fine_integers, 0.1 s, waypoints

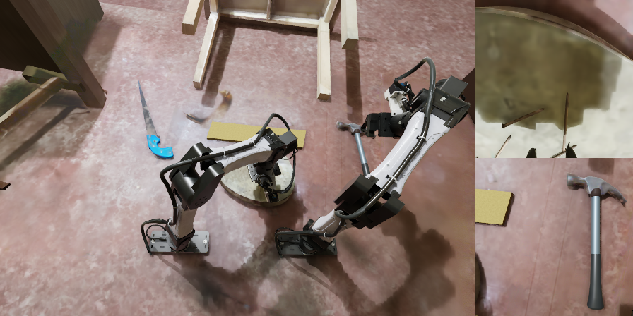R 281 -391 310, 49 1 -87, 1 -100 -1, 92. L 209 -62 83, 0 -1 -100, -27 96 -1, 16. Camera -162 40 915, 48 -1 -88, 2 -100 2
28109,-39121,30982,-30324,-152,-7858,9180,20903,-6180,8337,4281,-31113,102,1636

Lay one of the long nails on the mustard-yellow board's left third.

28124,-39126,31005,-30325,-164,-7877,9180,20399,-5265,6219,4249,-31034,-558,1816
